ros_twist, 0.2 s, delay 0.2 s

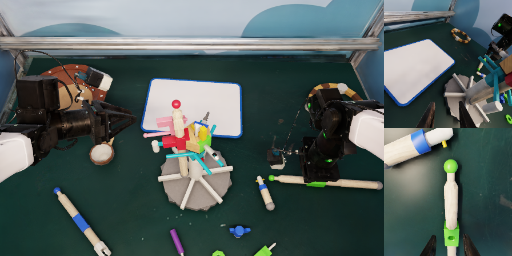R 288 -286 58, 0 -1 -100, 100 -8 0, 31. L 380 150 172, 39 -85 -34, -77 -51 39, 32. Camera 4 10 703, 54 -1 -84, -1 -100 1

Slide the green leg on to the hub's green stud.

right_twist: {linear: {x: -0.012, y: -0.004, z: -0.049}, angular: {x: 0.00, y: 0.05, z: 0.00}}
right_gripper: {position: 0.032}
left_twist: {linear: {x: 0.000, y: 0.000, z: 0.000}, angular: {x: 0.00, y: 0.00, z: 0.00}}
left_gripper: {position: 0.032}
